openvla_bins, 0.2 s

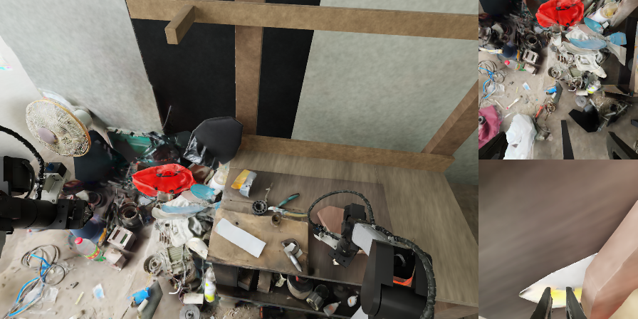R 345 330 874, 10 58 81, 68 -64 37, 15. L -417 135 630, 0 22 98, 100 0 0, 93. Camera 874, 0 -66 -75

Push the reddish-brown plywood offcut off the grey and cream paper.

128 127 128 128 128 127 61 128 128 128 128 128 128 255
